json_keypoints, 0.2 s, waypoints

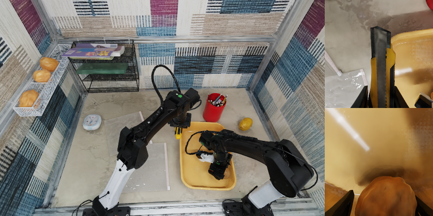R 170 -222 34, -14 -23 -96, 83 -56 2, 80. L 358 -30 152, 21 -7 -97, -21 -98 3, 34. Camera -133 73 885, 64 -3 -77, -4 -100 0
{"right": {"points": [186.6, -193.7, 149.2, 128.6, -193.4, 32.8, 211.4, -249.6, 34.4]}, "left": {"points": [331.8, -21.3, 268.9, 351.8, -56.6, 152.7, 363.3, -3.6, 151.3]}}

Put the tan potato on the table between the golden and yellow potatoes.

{"right": {"points": [186.5, -193.6, 133.7, 127.8, -193.5, 17.8, 210.5, -249.6, 18.9]}, "left": {"points": [331.7, -21.2, 269.0, 355.2, -39.6, 152.3, 359.5, -20.1, 151.8]}}
